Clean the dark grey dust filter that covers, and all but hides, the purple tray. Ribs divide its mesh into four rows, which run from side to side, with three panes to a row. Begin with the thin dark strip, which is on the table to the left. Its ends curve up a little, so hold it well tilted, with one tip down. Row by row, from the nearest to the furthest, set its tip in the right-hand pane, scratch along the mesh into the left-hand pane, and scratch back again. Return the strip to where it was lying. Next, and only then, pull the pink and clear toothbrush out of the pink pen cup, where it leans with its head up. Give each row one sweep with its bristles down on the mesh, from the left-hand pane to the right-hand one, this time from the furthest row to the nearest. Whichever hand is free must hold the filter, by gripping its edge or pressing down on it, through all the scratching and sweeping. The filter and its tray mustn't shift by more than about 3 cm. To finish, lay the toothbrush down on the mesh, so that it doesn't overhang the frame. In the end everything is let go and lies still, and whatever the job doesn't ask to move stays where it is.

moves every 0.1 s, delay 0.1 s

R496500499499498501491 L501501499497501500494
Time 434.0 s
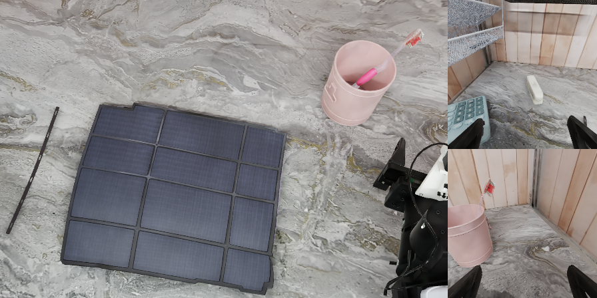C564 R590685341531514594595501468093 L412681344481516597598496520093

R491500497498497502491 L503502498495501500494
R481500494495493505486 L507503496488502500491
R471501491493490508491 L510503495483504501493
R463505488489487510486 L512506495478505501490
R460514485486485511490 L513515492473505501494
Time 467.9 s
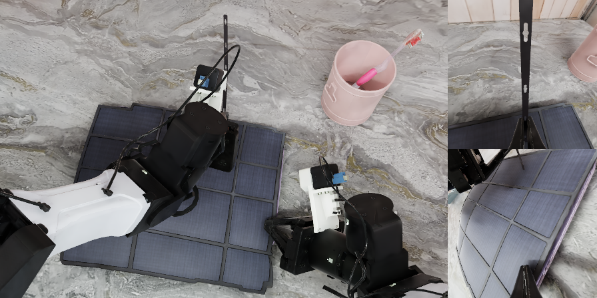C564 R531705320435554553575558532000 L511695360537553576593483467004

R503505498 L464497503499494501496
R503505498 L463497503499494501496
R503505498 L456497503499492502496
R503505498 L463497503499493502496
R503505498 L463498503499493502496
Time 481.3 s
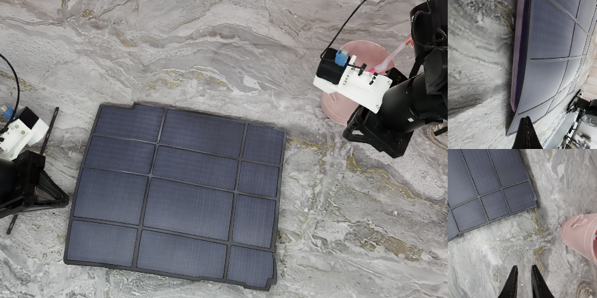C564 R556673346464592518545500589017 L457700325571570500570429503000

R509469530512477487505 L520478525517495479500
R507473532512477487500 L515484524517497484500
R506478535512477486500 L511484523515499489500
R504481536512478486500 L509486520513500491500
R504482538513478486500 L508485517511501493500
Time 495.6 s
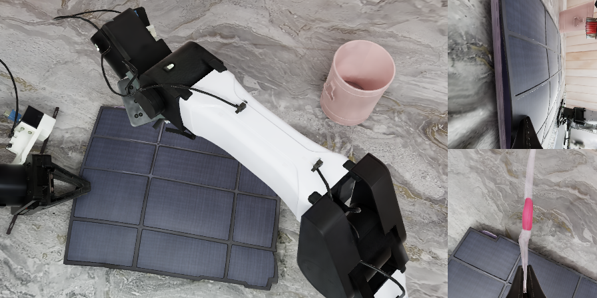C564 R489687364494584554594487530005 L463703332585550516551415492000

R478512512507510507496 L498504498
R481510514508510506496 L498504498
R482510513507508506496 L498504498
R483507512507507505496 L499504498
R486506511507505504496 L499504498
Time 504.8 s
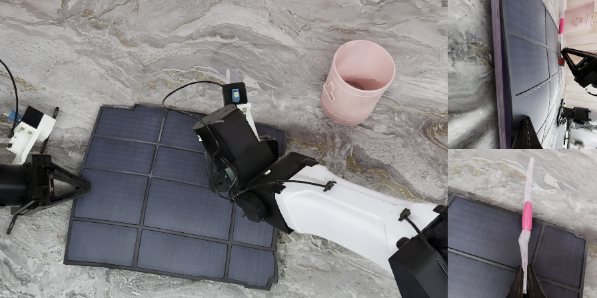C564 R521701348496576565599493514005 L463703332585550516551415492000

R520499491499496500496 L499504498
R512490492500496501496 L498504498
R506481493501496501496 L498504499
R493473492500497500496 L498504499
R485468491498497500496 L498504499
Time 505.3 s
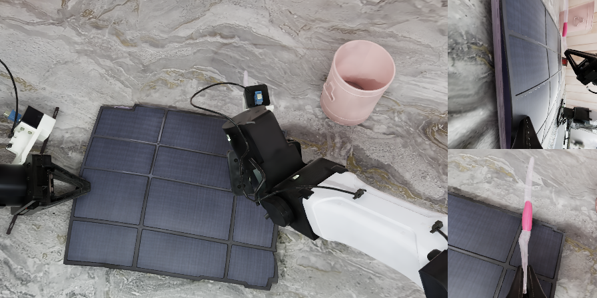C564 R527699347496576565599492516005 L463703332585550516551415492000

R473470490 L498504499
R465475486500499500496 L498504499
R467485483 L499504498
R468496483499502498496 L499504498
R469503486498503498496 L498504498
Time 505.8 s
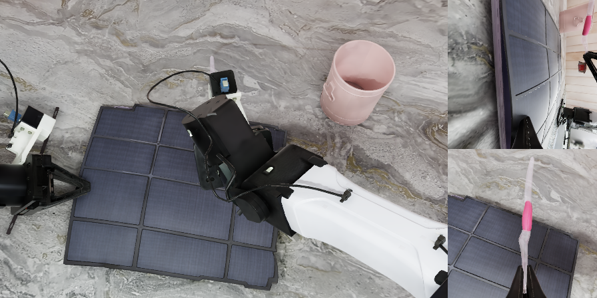C564 R513687344491575566598494520005 L463703332585550516551415492000

R467505487499504498496 L498504499
R479503491500504498496 L498504499
R479502491501504499496 L498504499
R477501492501504499496 L498504499
R467501491501503499496 L498504499
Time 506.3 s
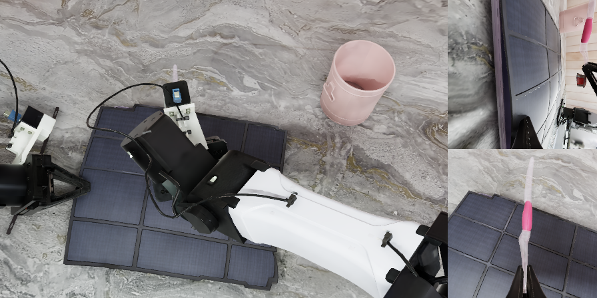C564 R499688340492574566598493520005 L463703332585550516551415492000

R475501491 L499504498
R477502490501503498496 L499504498
R478503491501504498496 L498504499
R473503493502503498496 L498504499
R479504491501502498496 L498504499
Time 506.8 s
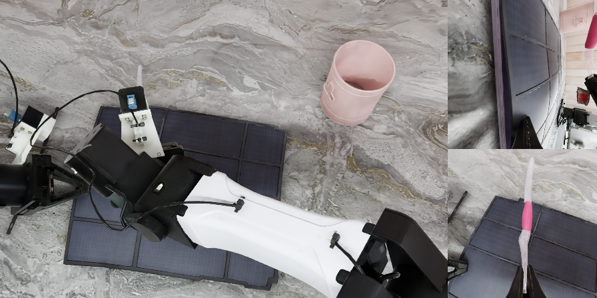C564 R484688338491573568598494519005 L463703332585550516551415492000

R487508493501502498496 L499504498
R492509496501503498496 L498504499
R492510498501503499496 L498504499
R492509497 L498504499
R496510497 L498504499
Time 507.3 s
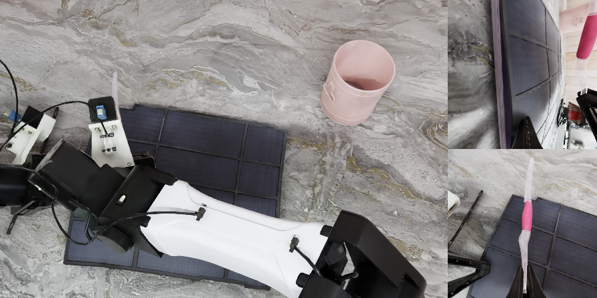C564 R476690336491572569598494519005 L463703332585550516551415492000

R500509498 L498504499
R503510498 L498504498
R504511499 L499504498
R504513498 L499504499
R505514497 L498504499
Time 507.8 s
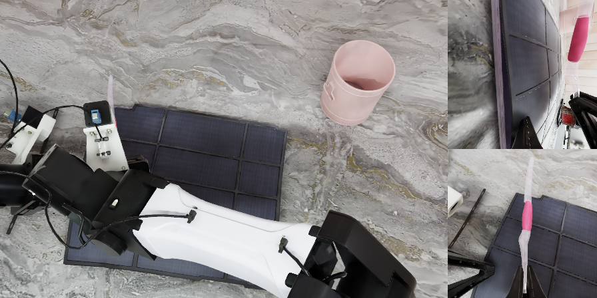C564 R475692336491572569598495518005 L463703332585550516551415492000

R505514497500501497496 L498504499
R505512497500501497496 L498504499
R505510497500501497496 L498504499
R505509497 L498504499
R505508497 L498504498
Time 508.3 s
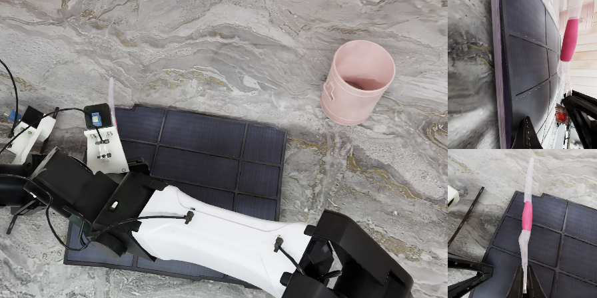C564 R475694336491571569598495518005 L463703332585550516551415492000

R505508497 L499504498
R503506498 L499504498
R502503499 L498504499
L498504499
L498504499
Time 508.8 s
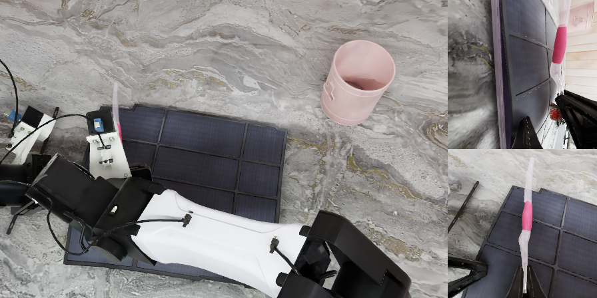C564 R476696335493572569598493517005 L463703332585550516551415492000

L498504498
L498504499
L498504499
L499504498
R500501500501500500496 L499504498
R499504500502499500496 L498504499
R499508501504499501496 L498504499
R498509502506499502496 L498504499
R501503505507500502496 L498504499
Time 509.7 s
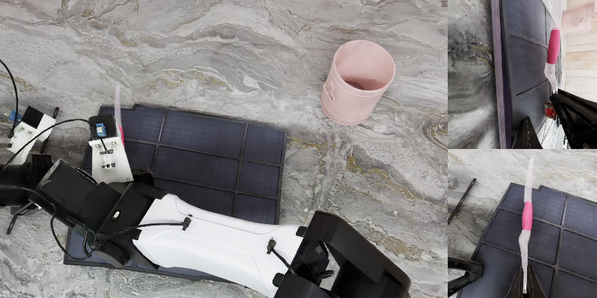C564 R477698335494570571598492517005 L463703332585550516551415492000

R504496508506501503496 L498504499
R515497504 L498504499
R525498499499498500496 L499504499
R537500495498498498496 L499504498
R546500495497498497496 L498504499
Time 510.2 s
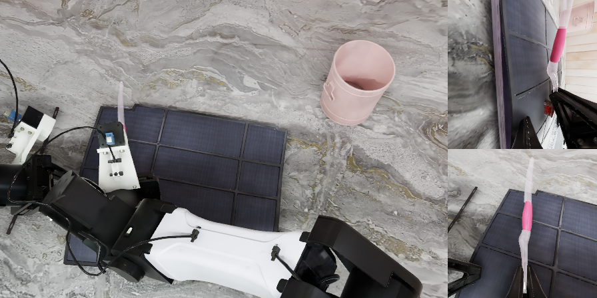C564 R478698335491564576599497515005 L463703332585550516551415492000

R541501497497498498496 L498504499
R541502496497497498496 L498504499
R540502495497497499496 L498504499
R544503493497497499496 L498504499
R530502496497497499496 L498504499
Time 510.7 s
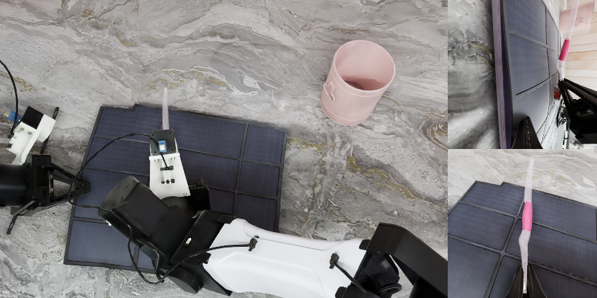C564 R496698333492564576599495514005 L463703332585550516551414493000

R529502496497496499496 L498504500
R531502495497496499496 L498504500
R541503493497496499496 L499503500
R545503493497496499496 L499503500
R544503493497496499496 L498504500
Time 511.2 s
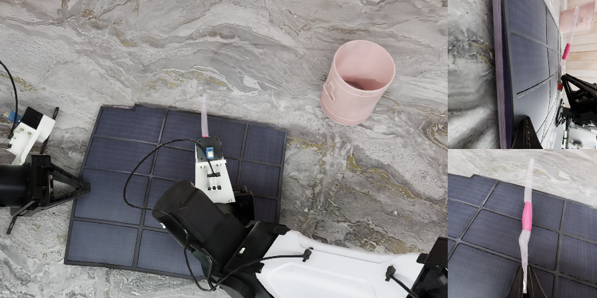C564 R511699331493564576599495513005 L463703331585550516551414493000

R531502494497495499496 L499504500
R524503493497495498496 L499504500
R520504493496495498496 L499503501
R513494493497495498496 L499503501
R507485495498496499496 L499503501
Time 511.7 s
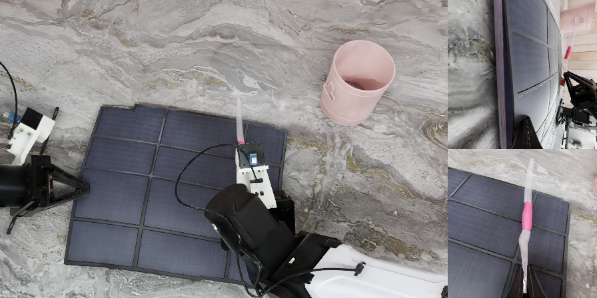C564 R524699330493565576599494514005 L463703331585550516551414494000

R492476494498496499496 L499503501
R482468495498496499496 L499503501
R468467495 L499503501
R461471493501499501496 L499503501
R463481491 L499503501
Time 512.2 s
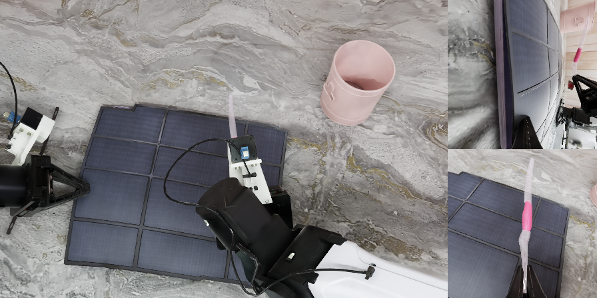C564 R519691328491566575598493518005 L463703331585550516551414494000

R466494491500502499496 L499503501
R466497492501503499496 L499503501
R462496493503503501496 L499503501
R473493496503503501496 L499503501
R473492497504503502496 L499503501
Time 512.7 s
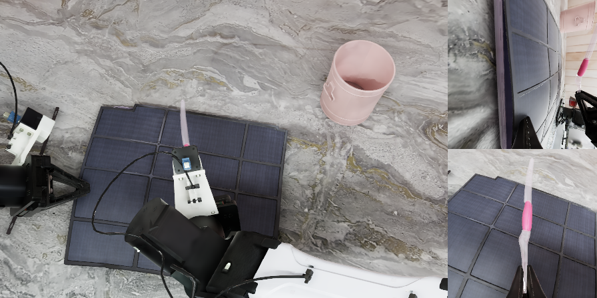C564 R502690323491565576598491519005 L463703331585550516551414494000

R470492498504503502496 L499503501
R461493496504502502496 L499503501
R470494496503502501496 L499503501
R472495496503502501496 L499503501
R471495497504503501496 L499503501
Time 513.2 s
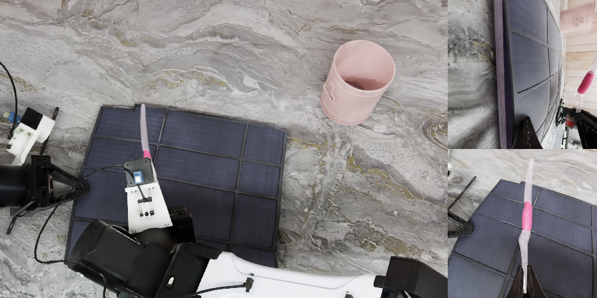C564 R489690320490562578598492519005 L463703331585550516551414494000

R463495496504502501496 L499503501
R463501495504502501496 L499503501
R468506496504502502496 L499503501
R484515499503502501496 L499503501
R496522501 L499503501
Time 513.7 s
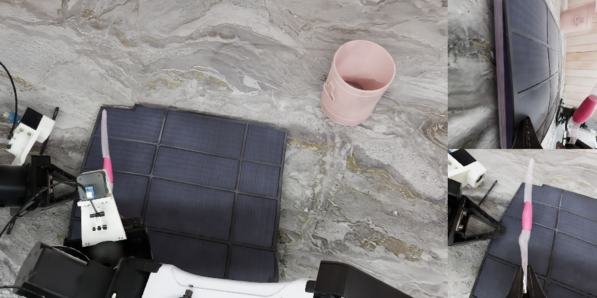C564 R475693317489558581598493518005 L463703331585550516551414494000

R500520503 L499503501
R501519504 L499503501
R501509505 L499503501
R504500506501502502496 L499503501
R516501504499501501496 L499503501
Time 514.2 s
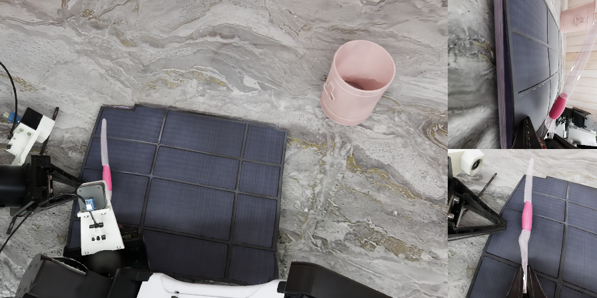C564 R474699317489556582598494517005 L463703331585550516551414494000

R525501501 L499503501
R539502497497500499496 L499503501
R547502496497500497496 L499503501
R542502498497500497496 L499503501
R542503498497499497496 L499503501
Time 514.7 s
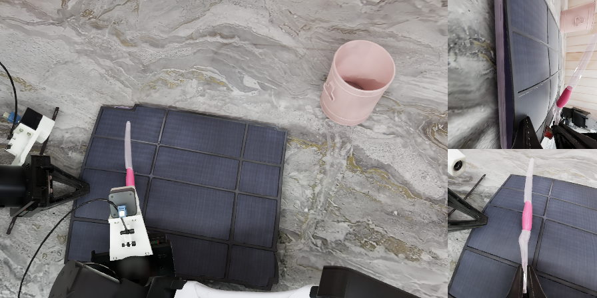C564 R484698316489555583599497515005 L462703331585550516551414494000

R542504497497499497496 L499503501
R548505495496498496496 L499503501
R549505495496498495496 L499503501
R549506494496498495496 L499503501
R547507494496497496496 L499503502
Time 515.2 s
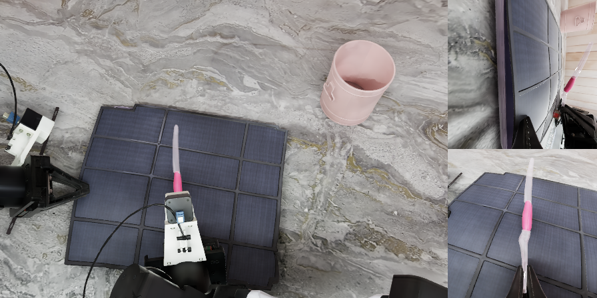C564 R501698315490554584599498514005 L462703331585550516551414495000

R545506493496497497496 L500503502
R544505492496497497496 L500503502
R532504494496496497496 L499503502
R528505494496496496496 L499503502
R525507494495496495496 L500503502
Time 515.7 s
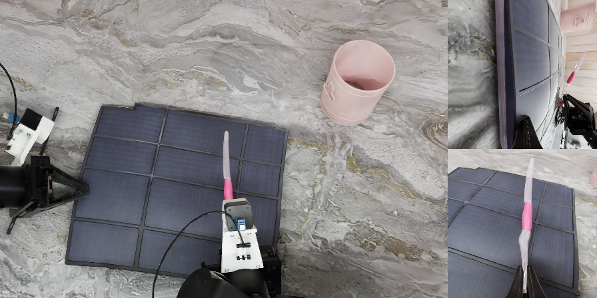C564 R518698313490554584599498513005 L462703331585550516551414495000

R519500494495496495496 L500503502
R511491496496497495496 L499503502
R501482498496497495496 L500503502
R494473501497497497496 L500503502
R488471504498497499496 L500503502
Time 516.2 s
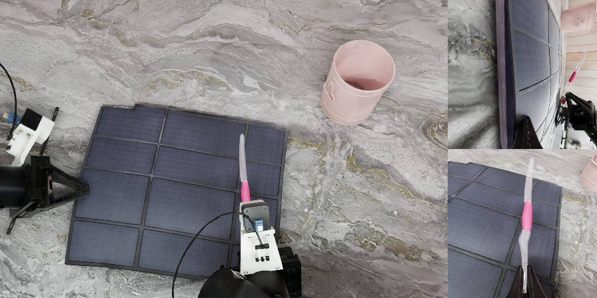C564 R524696312492556582599494514005 L462703331585550516551414495000

R489477504 L500503502
R494488501498497498496 L500503502
R498494500498498498496 L500503502
R498495500498498499496 L500503502
R497494501 L500503502
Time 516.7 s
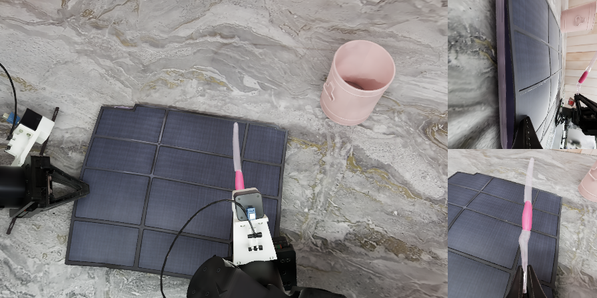C564 R521690313492556582599493514005 L462703331585550516551414495000

R496493501 L500503502
R495493501 L500503502
R495494501 L500503502
R497496501 L500503502
R499498500 L499503502
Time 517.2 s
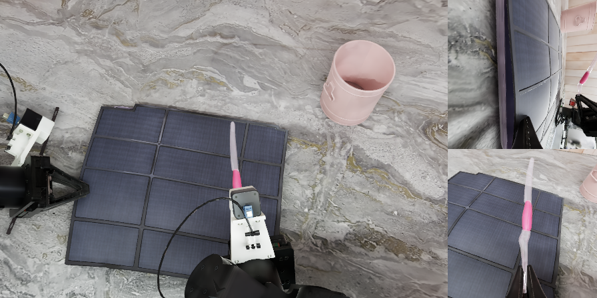C564 R520690313491557582599493516005 L462703331585550516551414495000

R500498500 L500503502
R500498501 L500503502
L500503502
L500503502
L500503502
L500503502
L500503502
R495501502499500498496 L500503502
R490503504496500496496 L500503502
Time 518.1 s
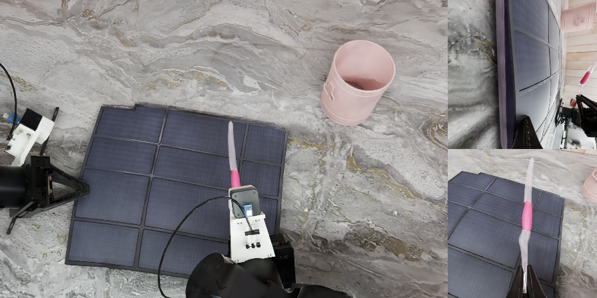C564 R520689313490558581598493517005 L462703331585550516551414495000

R478508509491501491496 L500503502
R473516510487501487496 L500503502
R480518506488501488496 L500503502
R488522502488501489496 L500503502
R494522500488502489496 L500503502
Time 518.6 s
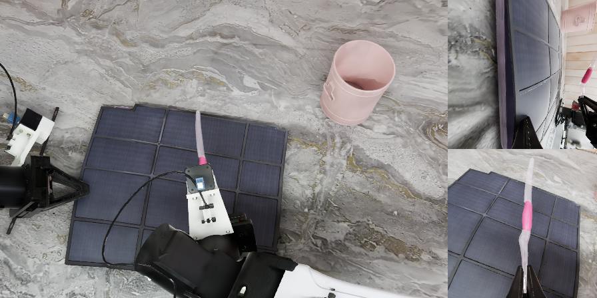C564 R509688318495564576597486518005 L462703331585550516551414495000

R492522501489502489496 L500503502
R495519499491502492496 L500503502
R502521496493501493496 L500503502
R505521496495502495496 L500503502
R504522497496502495496 L500503502
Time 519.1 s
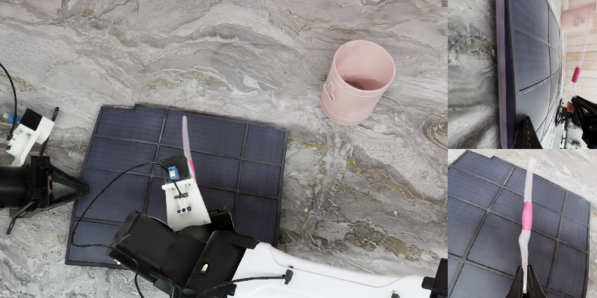C564 R504692319501571571596480519005 L462703331585550516551414495000

R503521498496502496496 L500503502
R502519498497502497496 L500503502
R502518498498502498496 L500503502
R502517498 L500503502
R502515498 L500503502
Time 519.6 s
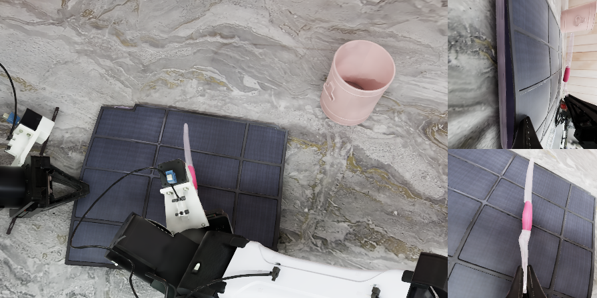C564 R505696319503573569595477519005 L462703331585550516551414495000

R502514498 L500503502
R503514498 L500503502
R504514497 L500503502
R504513497 L500503502
R504513497 L500503502
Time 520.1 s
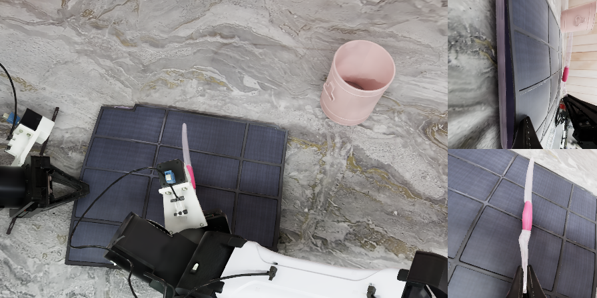C564 R504697319503572569596478519005 L462703331585550516551414495000

R504512497 L500503502
R504509497 L500503502
R503504498 L500503502
R503504498 L500503502
R503504498 L500503502
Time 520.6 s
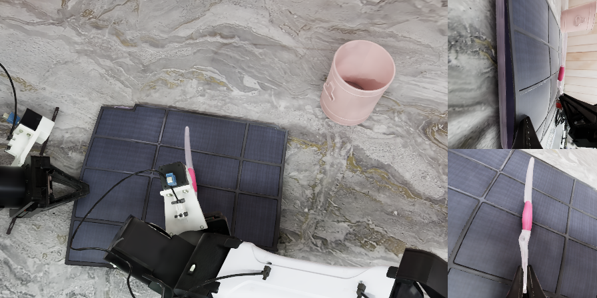C564 R505699319504573569596478517005 L462703331585550516551414495000

R503503497 L500503502
R503503497 L500503502
R503503497 L500503502
R503503498 L500503502
R503503498 L500503502
R503503498 L500503502
R503503498 L500503502
R503503498 L500503502
R502503498 L500503502
R501502498 L500503502
R501502498 L500503502
R501502498 L500503502
R502502499 L500503502
R501502499 L500503502
R501502499 L500503502
R501502498 L500503502
R501502498 L500503502
R501502499 L500503502
R501502499 L500503502
R501502499499499500534 L500503502
R501501499499499500534 L500503502
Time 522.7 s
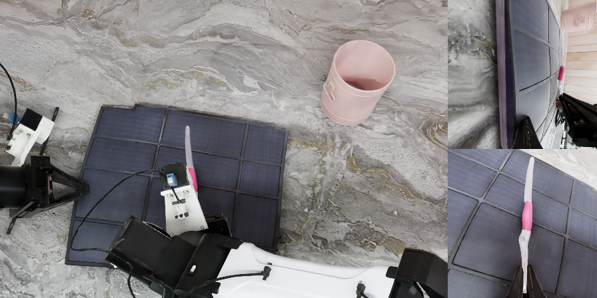C564 R505699319505573568596478517010 L462703331585550516551414495000

R499498501501500501525 L500503502
R491493504502500504500 L499504502
R491487502502499505512 L500502503
R490482501501500505511 L500501504
R488472497501499506517 L501492508505500500500
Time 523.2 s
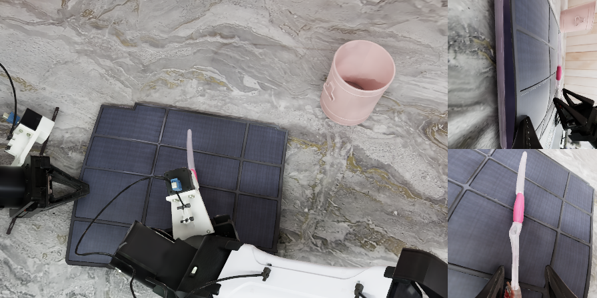C564 R508700318509573568594472517045 L462703331585550515551414495000

R486462495501499507512 L503483512509501498500
R490452495502500509516 L501469516513502496540
R494444497504500510511 L500455519517502494540
R509435507507502512516 L485446515517502496540
R520429514509502512511 L470444510515501497540
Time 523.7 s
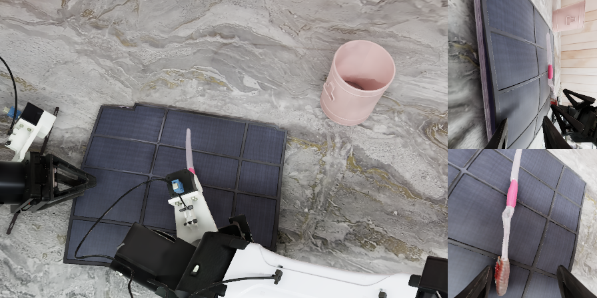C564 R511695313512577562592469522074 L463699331586548515549413492042

R526433518509502511516 L467441508515501496540
R530443519509501509511 L475441504515503494528
R526454517508500507506 L486444501515506492512
R517463514507499506500 L493447504516506491500
R511463515508499506500 L497451508517505490500
